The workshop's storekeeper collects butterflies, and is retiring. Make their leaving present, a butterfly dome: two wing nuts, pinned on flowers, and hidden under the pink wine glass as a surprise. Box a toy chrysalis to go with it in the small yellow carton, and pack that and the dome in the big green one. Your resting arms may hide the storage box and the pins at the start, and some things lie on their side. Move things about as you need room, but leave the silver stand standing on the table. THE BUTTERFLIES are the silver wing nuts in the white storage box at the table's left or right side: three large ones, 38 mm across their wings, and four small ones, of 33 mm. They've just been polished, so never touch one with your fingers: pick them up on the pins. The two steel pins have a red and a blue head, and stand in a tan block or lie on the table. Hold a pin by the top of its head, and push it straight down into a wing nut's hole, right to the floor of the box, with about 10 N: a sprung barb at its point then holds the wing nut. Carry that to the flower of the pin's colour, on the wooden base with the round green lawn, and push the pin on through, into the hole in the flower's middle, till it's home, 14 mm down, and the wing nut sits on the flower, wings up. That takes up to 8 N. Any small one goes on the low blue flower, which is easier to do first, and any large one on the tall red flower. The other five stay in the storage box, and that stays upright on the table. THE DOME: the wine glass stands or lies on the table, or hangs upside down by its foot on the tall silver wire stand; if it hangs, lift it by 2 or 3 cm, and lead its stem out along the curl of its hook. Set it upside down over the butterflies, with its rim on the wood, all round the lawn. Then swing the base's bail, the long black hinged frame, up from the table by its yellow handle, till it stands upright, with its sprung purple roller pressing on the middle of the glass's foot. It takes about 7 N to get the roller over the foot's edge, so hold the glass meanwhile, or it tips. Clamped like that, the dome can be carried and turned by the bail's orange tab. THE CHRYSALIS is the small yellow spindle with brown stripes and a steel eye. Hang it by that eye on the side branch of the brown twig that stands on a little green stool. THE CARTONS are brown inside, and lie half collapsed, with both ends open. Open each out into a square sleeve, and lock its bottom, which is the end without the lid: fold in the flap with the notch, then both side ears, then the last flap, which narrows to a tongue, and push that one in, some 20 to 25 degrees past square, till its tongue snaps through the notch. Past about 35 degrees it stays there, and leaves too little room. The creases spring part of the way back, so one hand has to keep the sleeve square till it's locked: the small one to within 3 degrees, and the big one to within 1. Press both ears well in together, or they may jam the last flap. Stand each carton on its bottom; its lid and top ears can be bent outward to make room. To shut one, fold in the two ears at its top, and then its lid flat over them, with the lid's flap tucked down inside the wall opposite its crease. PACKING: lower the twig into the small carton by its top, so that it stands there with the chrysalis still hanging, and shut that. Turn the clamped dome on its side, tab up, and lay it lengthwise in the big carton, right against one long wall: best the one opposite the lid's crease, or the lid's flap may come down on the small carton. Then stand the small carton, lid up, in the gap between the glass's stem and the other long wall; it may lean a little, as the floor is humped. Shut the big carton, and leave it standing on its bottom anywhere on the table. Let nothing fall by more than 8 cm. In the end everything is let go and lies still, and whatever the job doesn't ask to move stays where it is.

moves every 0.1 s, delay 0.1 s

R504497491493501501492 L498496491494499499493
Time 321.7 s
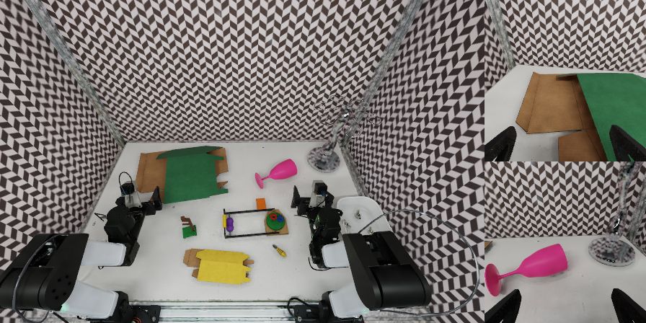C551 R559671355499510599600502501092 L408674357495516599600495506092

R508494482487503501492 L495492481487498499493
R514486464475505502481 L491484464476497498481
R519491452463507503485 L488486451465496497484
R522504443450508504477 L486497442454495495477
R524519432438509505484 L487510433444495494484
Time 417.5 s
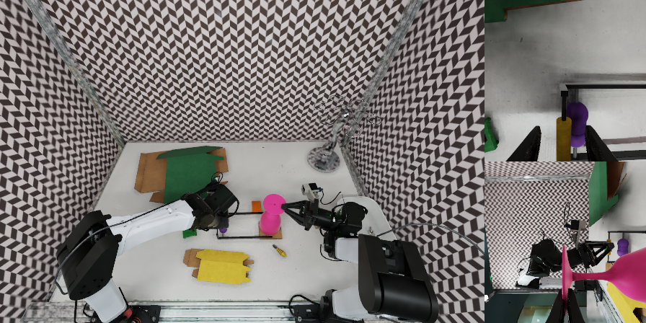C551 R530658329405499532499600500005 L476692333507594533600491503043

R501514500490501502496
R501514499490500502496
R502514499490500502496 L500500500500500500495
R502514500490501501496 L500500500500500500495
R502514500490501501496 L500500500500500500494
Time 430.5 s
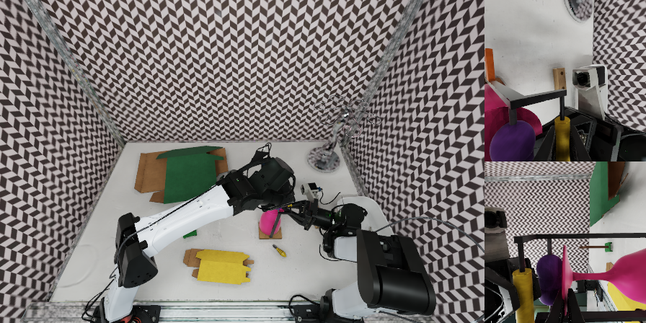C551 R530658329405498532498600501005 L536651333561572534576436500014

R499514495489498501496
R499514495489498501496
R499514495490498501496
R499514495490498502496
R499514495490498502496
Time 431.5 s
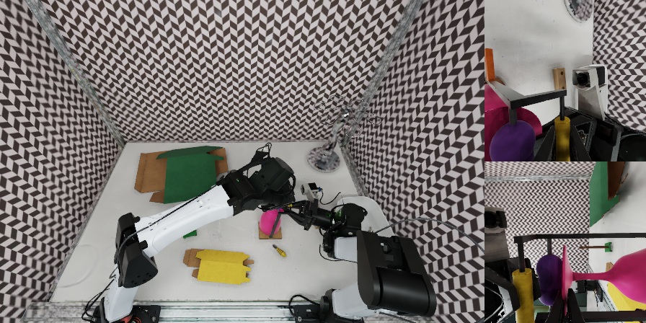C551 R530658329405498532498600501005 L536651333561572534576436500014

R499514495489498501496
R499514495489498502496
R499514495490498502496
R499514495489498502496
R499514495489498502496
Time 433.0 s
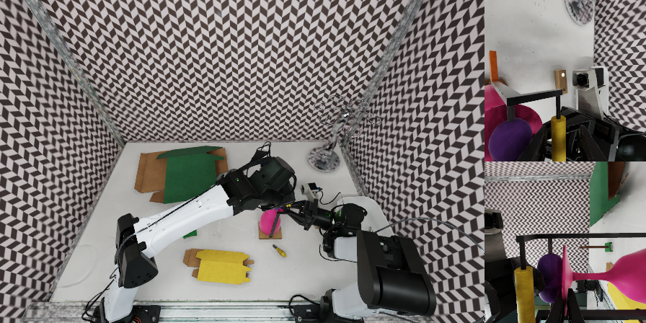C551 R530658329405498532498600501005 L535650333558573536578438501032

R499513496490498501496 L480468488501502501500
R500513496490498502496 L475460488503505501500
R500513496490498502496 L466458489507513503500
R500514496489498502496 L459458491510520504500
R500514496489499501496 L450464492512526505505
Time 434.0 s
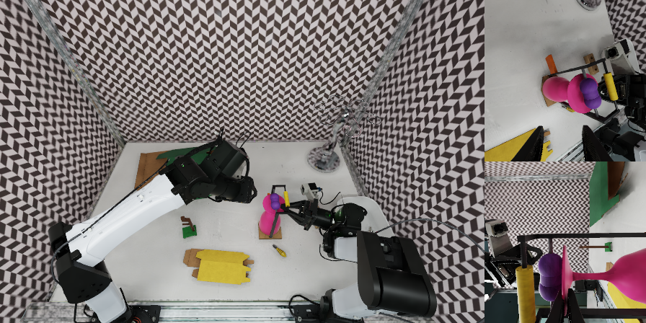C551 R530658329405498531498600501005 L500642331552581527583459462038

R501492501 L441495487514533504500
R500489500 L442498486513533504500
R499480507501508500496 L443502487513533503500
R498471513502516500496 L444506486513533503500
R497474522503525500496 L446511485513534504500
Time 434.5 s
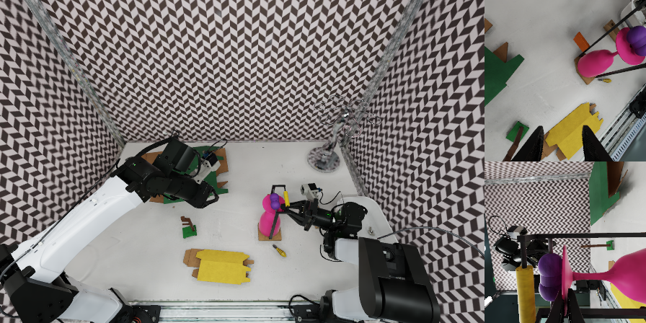C551 R529656328406499533498600498005 L474647331550584522573473437038

R499484530502532499496 L449513486514535504500
R502497537500537500496 L453518487514536504500
R504502539499540500496 L456522487515537504500
R506499540501541499496 L465527488515538503500
R509492540504542498496 L473529490516538503500
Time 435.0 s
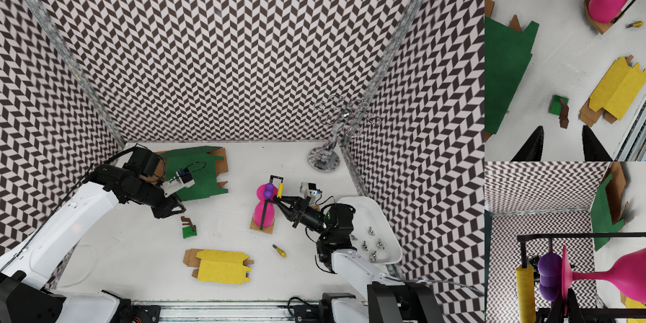C551 R523654336422501562497600495005 L447661328544589513547490412038

R511486541507543498496 L489515493513529499500
R513482540508544498496 L501500498511520496500
R514478541509544499496 L509488502510512494500
R515475544509545500496 L510486502507507493500
R517475544509546500496 L510487501505504492500
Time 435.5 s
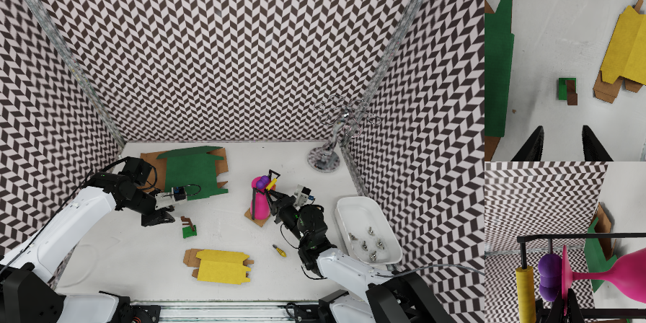C551 R519657345449506586500600494005 L442668326542590509526498403038

R517475542509546500496 L510487500504503492500
R518475540508545501496 L510487500503502492500
R517475538508544501496 L510487500503502492500
R516475536508544501496 L510487500503502492500
R514475533508543502496 L510487500503502492500
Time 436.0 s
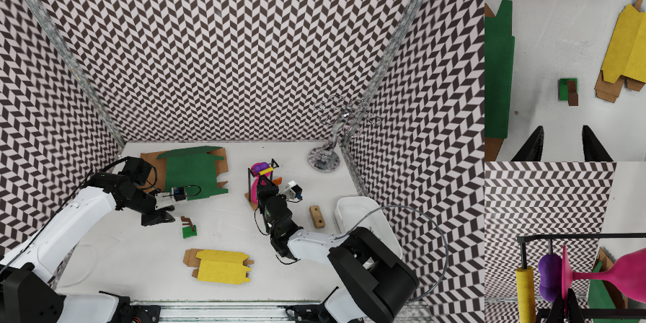C551 R516657361497505600503600495005 L442668326542590510524499403038

R512475531507541502496 L510487500503501492500
R512476529507541503496 L510487500503501492500
R510478528506540502496 L509487500502501492500
R508483527504539501496 L509487499502501492500
R509491522502534500496 L509487499502501492500
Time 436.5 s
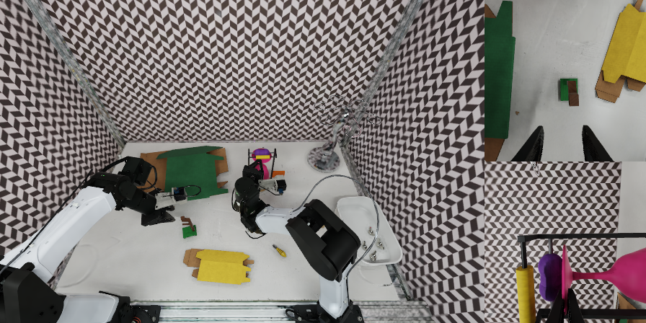C551 R515653374537499593501600500005 L442668326542590510523500403038

R510497517500530500496 L509487499502501492500
R511503509500523500496 L509487499502501492500
R511506506500517500496 L509487499502501492500
R509505502500510500496 L509488499502501493500
R507503501500506501496 L507490500502501495500
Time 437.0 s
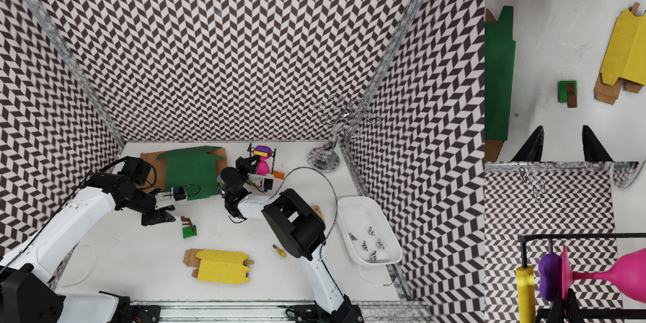C551 R516657380563498578502600501005 L443667326546588510523499403038

R505502502500504500496 L505493501502501497500
R504504503 L503496501
R503504503 L503496502
R502504504 L503496502
R502504504 L503496502
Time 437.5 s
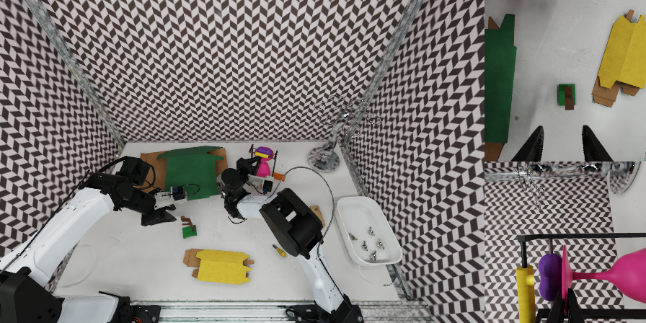C551 R517658379565498576500600502005 L443666326547588510523499403038

R502504504 L503496502
R502504504 L503496502
R502504504 L502496501
R502504504 L502497501
R502504504 L501497501
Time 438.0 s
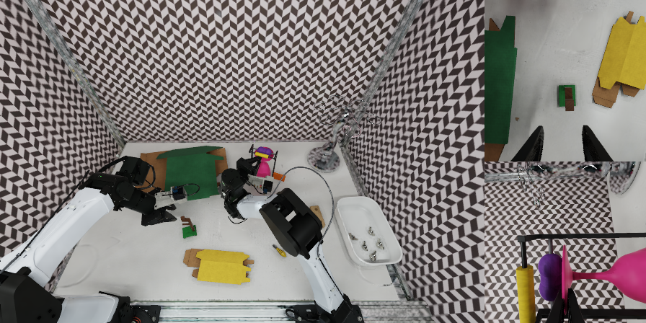C551 R517658379565498576500600502005 L444665326548587511523500403038

R502504504 L501498501
R502504504 L501498501
R502504503 L501498501
R501504502 L501498501
R502504502 L501498501
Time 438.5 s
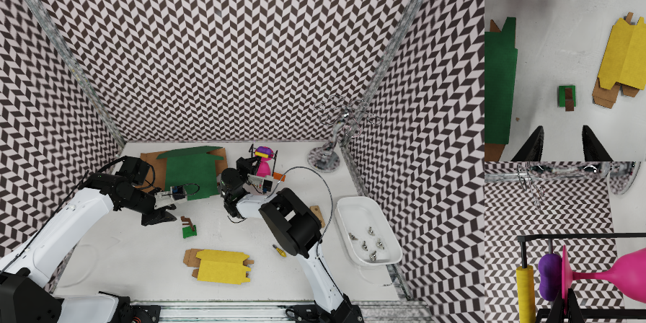C551 R517658380565498576501600502005 L444665326548587511523500403038

R502504502 L501498501
R502504502 L501498501
R502504502 L500498501
R502504502
R502504502
R501504502 L501498501
R501504502
R501504502
R501504501
R501504501
R501504501
R501504501
R501504501
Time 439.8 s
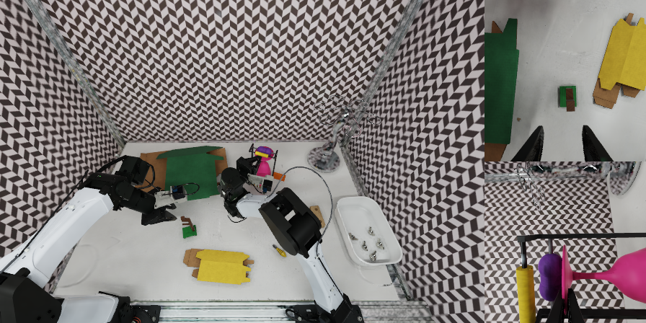C551 R517658380566498575501600502005 L444665326548587511523500403038

R501504501
R501504501499500499518
R501504501499500499518 L500501500
R501503500499500499514
R496496497
R489496489
R482495482
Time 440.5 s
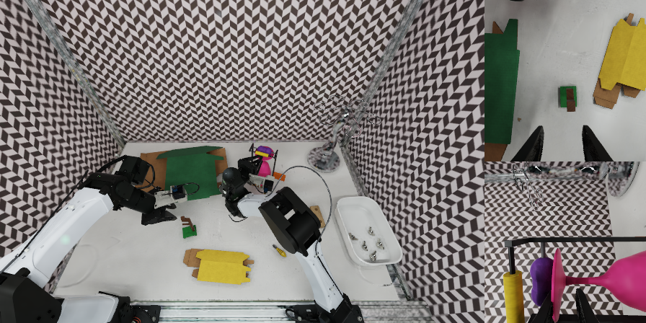C551 R518660381566498575501600502021 L444665327548587512523501403038

R477496471497495497500
R473497460494492494500
R481503454487481485500
R489509453480473477500
R498514457475467471500
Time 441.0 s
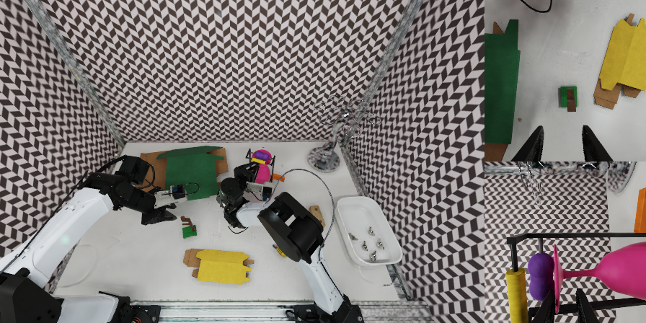C551 R514660371557498582506600498022 L444665327548587512523501403038

R503518463473465469500
R505522465472464467506
R504527464471463465506
R503530463471462463506
R501531461470460462500
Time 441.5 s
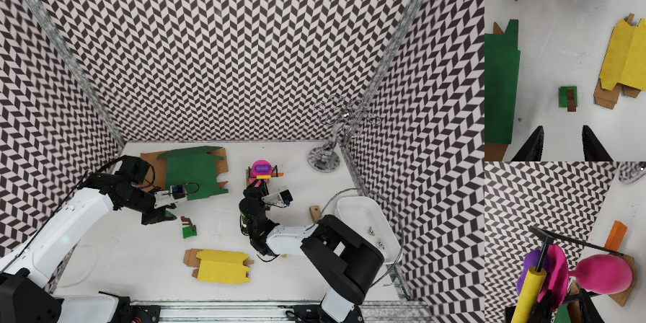C551 R518663356516513598544588481029 L444665327548587512523501403038

R501534459470458462500
R501536456469457462500
R502538453469456462500
R502537450470455462500
R502530448472454465505
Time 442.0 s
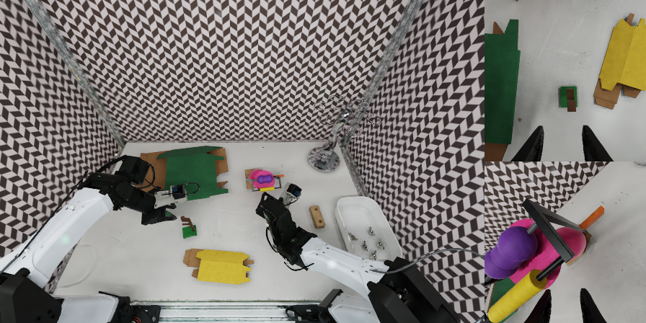C551 R522673343485549586582554483030 L444665327548587512523501403038

R501522449474454468505
R500513451476454471500
R501507453478453473500
R503505453479453474500
R506506453479454474500
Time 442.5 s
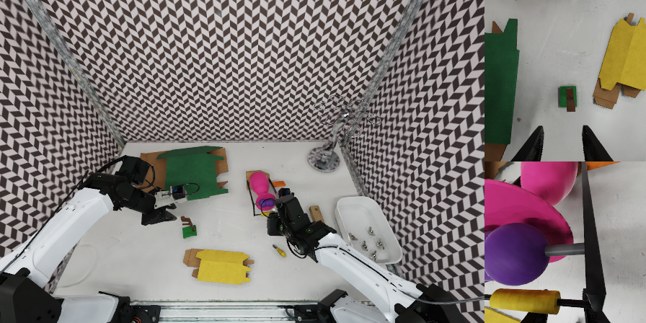C551 R526684326475584548597520515035 L444665326548587511523500403038

R507508454479454474500
R509509454479454475500
R510507458481458477500
R510505461483461479500
R507500470488468484500
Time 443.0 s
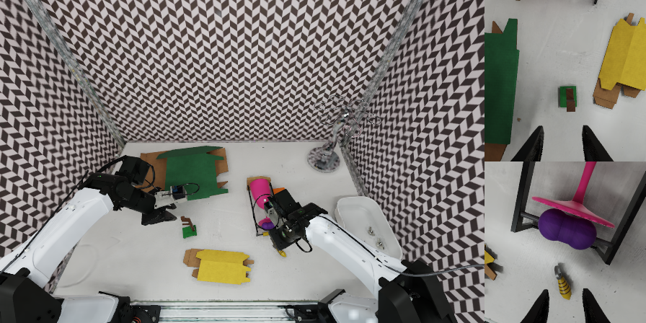C551 R530691310490599508583504555035 L444665326548587511523500403038

R506497479493474488500
R504493489498483493500
R502492496501488497500
R499491501503492499500
R498491503504493500500
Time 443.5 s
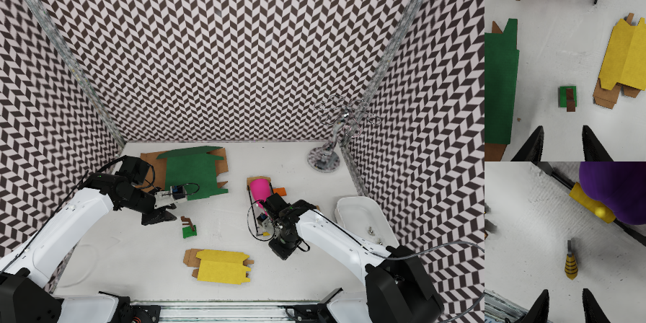C551 R532692304499600496573504568035 L444665326548587511523500403038

R497491504505494500500
R497491504505494500500
R497491504505495500500
R497491504505495500500
R496491504505495501500
R496491504505495501500
R496491504505495501500
R496491504505495501500
R496491504505495501500
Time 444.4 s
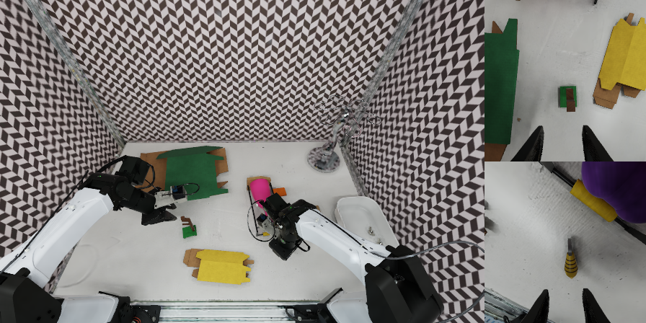C551 R532692304499600496572503569035 L444665326548587511523500403038

R497492504505496501500
R498493503504497501500
R499495502503498500500
R499497502
R499497501
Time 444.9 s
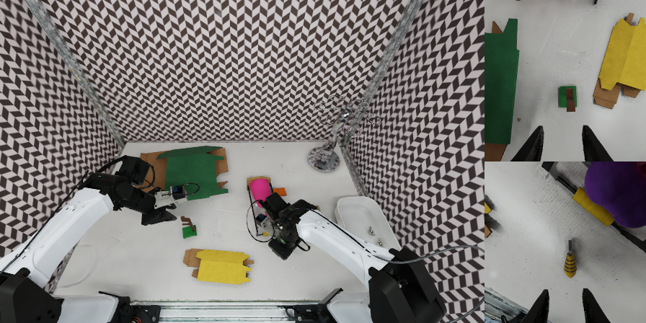C551 R531690305499600499570501572035 L444665326548587511523500403038

R499497501
R499498501
R499498501
R499498501
R499498501
R499498501
R500498501
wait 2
R504508500 L507508497500498500500
R508516499 L513515495500497500500
R509518499 L513516495500497500500
R508520499 L511514503501496500500
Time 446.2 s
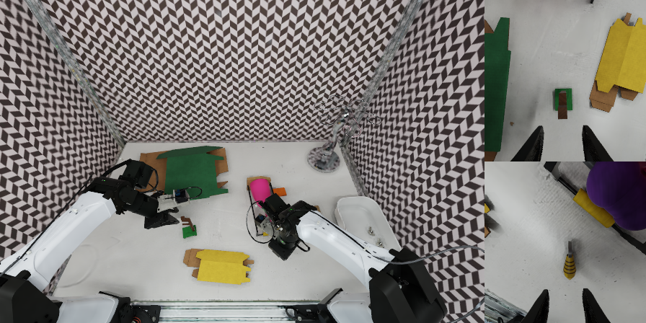C551 R532692305500600499569501573035 L446668324549587510522498402038

R504518502 L507511509502496501500
R503518502 L507512510503497501500
R503517501 L506511509502498501500
R503516501 L503509507501498502500
R502516500 L500506507501498502500
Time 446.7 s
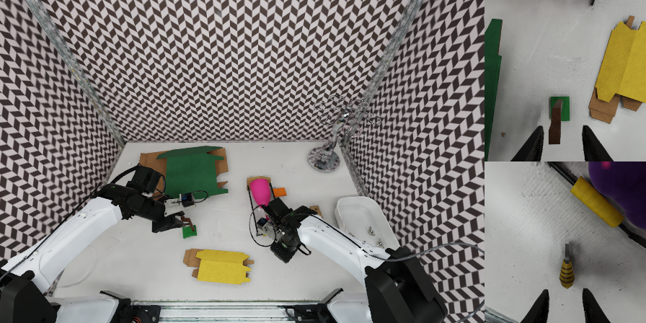C551 R533696305499600501568500573035 L450672324550586511524499403038

R503517499 L499506506500498502500
R503518499 L499506505
R503518499 L498506504
R503515499 L498506503
R503512499 L498506503
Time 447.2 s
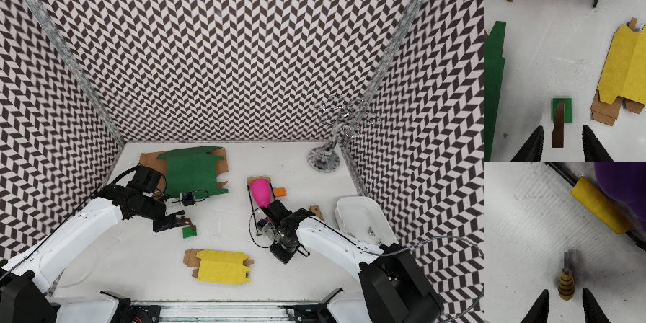C551 R533700305499600501568500573035 L450672325550586513524500403038

R503509498 L498506504
R504509497 L498506503
R504509497498501498500 L498506503
R504509497498501498500 L498506503
R504509497498501498500 L498506503
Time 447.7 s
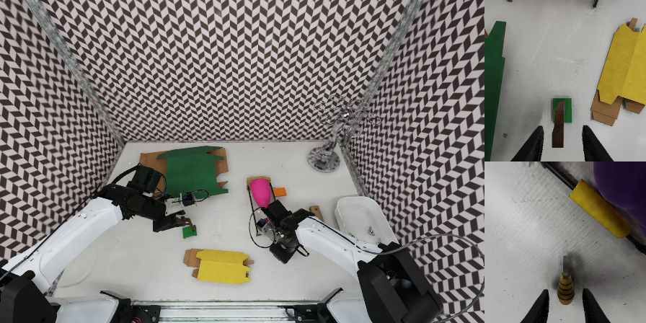C551 R533700305499600502568500573035 L450672325550586513525500403038

R504508497 L498506503
R504508497 L498506503
R503507497 L499505502
R503506497 L500503501
R503506497 L500501501
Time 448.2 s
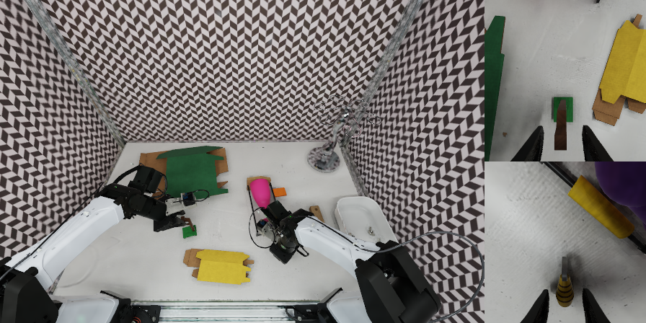C551 R533701305499600501568499573035 L450673325548587513526500403038

R503506497
R503506497
R503506496
R502504497
R501502499
hold
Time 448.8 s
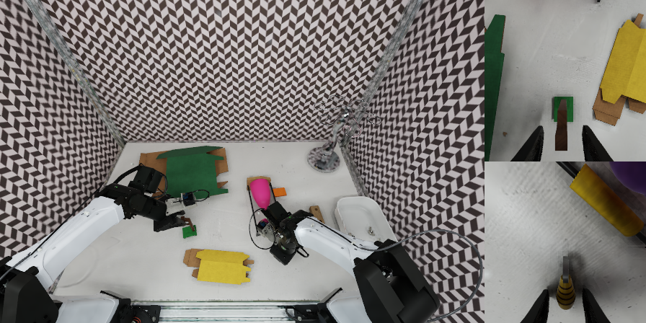C551 R534702305500600500568500573035 L450674325548587512526500403038

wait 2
R501501500500501500495 L500499500501500500495
R501501500500501500495 L500499500501500500495
R501501500500501500494 L500499500500500500494
R501501499499501500494 L500500500500500500494
R501501499499501500494 L500500500500500500494
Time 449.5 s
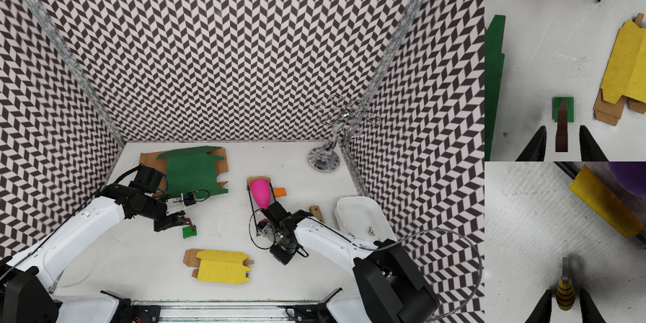C551 R534702305500600500568500573027 L450674325548587513526500403030

R501500499499501500494 L500499500500500500494
R500500499500500500494 L500499500500500500494
R500500499500500500494 L500499500500500500494
R500500499500500500494 L500499500500500500494
R500500499500500500494 L500499500500500500494
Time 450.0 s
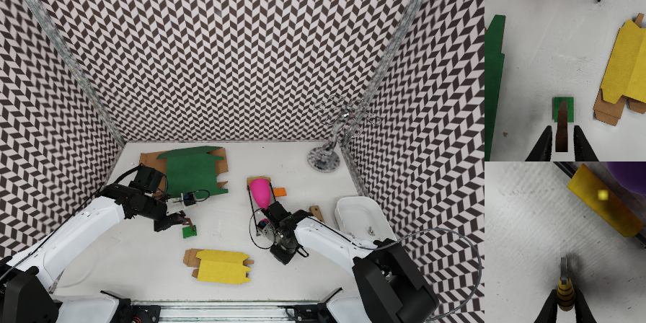C551 R534702305500600500569500573018 L450674325548587513526500403020

R500500499500500500494 L500500500500500500494
R500500499500500500495 L500499500500500500494
R500500499500500500507 L500499500500500500495
L500499500500500500495
L500499500500500500495
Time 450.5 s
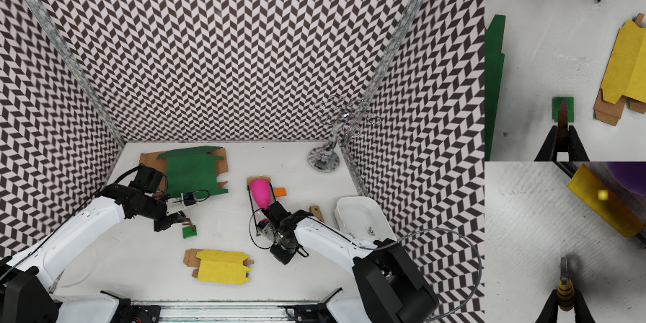C551 R534702305500600500569500573017 L450674325548587513526500403011

L500499500500500500495
L500499500500500500495
L500499500500500500507
hold
hold
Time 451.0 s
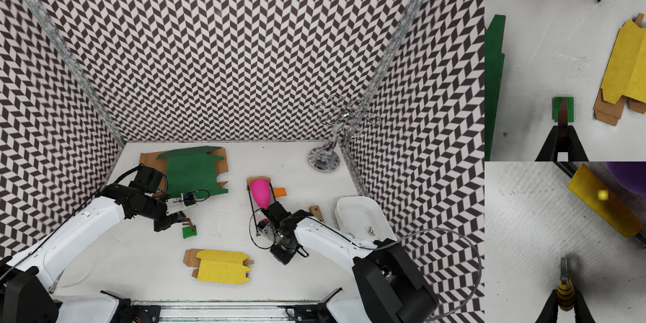C551 R534702305500600500569500573017 L450674325548587513526500403011

hold
R501491498 L500490500
R501482497 L500480500
R501466495 L508472503500493500500
R499453495 L516470506500485499500
R479450500506500512500 L529484510499470499500
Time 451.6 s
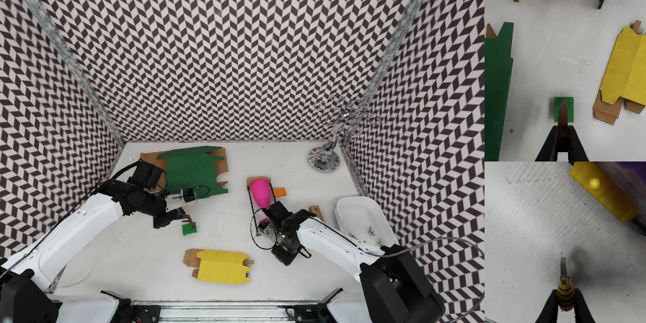C551 R534696304500600500569500572017 L453667327547587515529501404011

R461454500511500522500 L536495516499457498500
R446461501514500530500 L539502524501449498500
R434464504515501536500 L537507532503444497500
R428467508516501539500 L521516530503455497500
R424466511517502541500 L508519527504469497500
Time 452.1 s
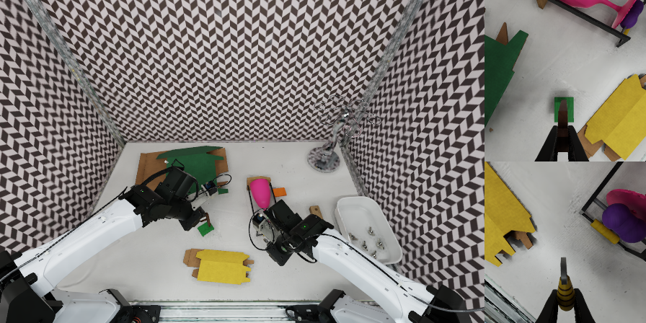C551 R519682303471594518568507573017 L469671328533590529567499426011

R421461515519502543500 L498511522506481496500
R418455518521503545500 L496509516505488497500
R423452520521503543500 L497506513504493498500
R429449520520503541500 L497506510504495499500
R443451521518503535500 L497506509503497500500
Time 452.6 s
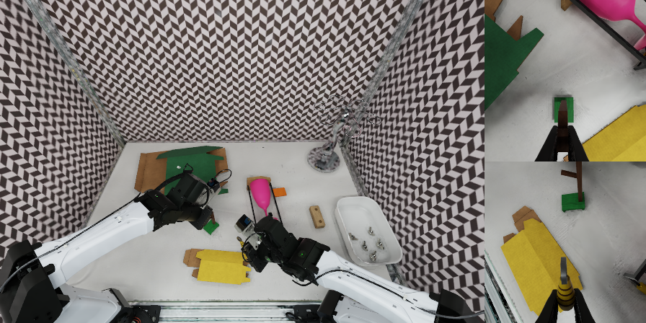C551 R495677304437570533562520576017 L470674331532588536577499436011

R454456519515503529500 L496506508503497500500
R469463516512503521500 L496506507502497500500
R479468512509502516500 L496506506502498500500
R486473510507502512500 L496506506502498501500
R489479507506501509500 L496506506502498501500
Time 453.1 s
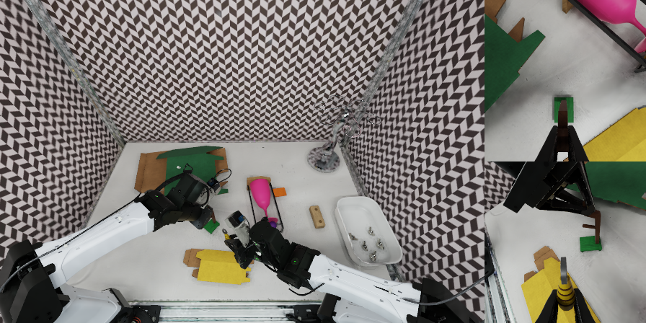C551 R486670307426553541560525576017 L470674332532587537578499437011

R491482506505500507500 L496506506502498501500
R491483505505500506500 L496506506502498501500
R491483504504500506500 L496506506502498501500
R491484505504500506500 L496506505
R491483504504500506500 L495506504
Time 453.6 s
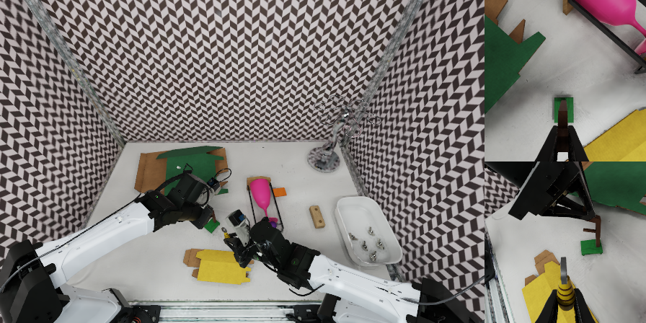C551 R486670308425552541560525576017 L470674332532587538578499437011

R491483504505500506500 L495506504
R491484504505500506500 L495506503
R491484504505500506500 L495505503
R492484504504500506500 L495506503
R492484504504499505500 L495506503
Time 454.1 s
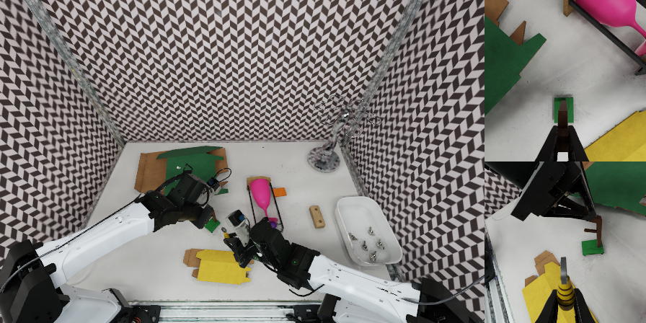C551 R486670308425552542560525576017 L471674333532586539578499437011

R492484504504499505500 L495506503
R492484504504499505500 L495506503
R492484504504500505500 L495506503
R492484505504500505500 L495505502
R492484504504500505500 L495505502
R492484504504499505500 L495505502
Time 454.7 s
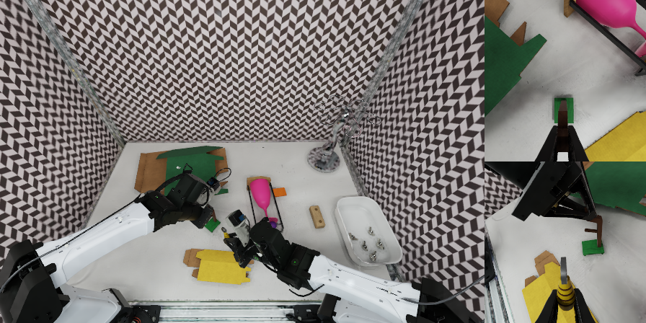C551 R486670308425552542560525576017 L471674333533586539578499437011

R492485504504499505500 L495505502
R492485504504499505500 L495505502
R492485504504500505500 L495505502
R493485504504500505500 L495505501
R493486504503500505500 L495505501
R493486504503499505500 L495506500
R493486504503499504500 L495505500
R493486504503500504500 L498503500500499501500
R493486504504500504500 L500500500500500500500
R493486504504500504500 L500500500500500500526
